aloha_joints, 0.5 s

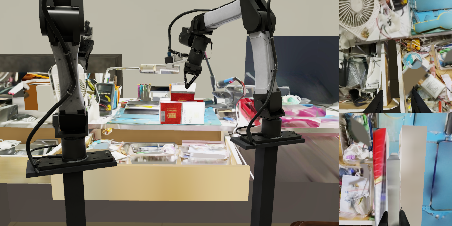R joints 19 102 87 -64 -11 -49, 341 -154 153, 12 26 -96, 94 -34 3, 9. L joints -7 68 70 -59 8 21, 294 254 244, 53 -19 -83, -47 -88 -10, 29. Camera -878 355 354, 92 -33 -23, -34 -94 0
[-0.122, 1.190, 1.225, -1.023, 0.133, 0.368, 0.32, 0.337, 1.774, 1.520, -1.116, -0.199, -0.864, 0.10]

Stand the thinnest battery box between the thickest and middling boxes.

[-0.122, 1.190, 1.225, -1.023, 0.133, 0.368, 0.31, 0.339, 1.784, 1.382, -0.977, -0.197, -0.853, 0.00]
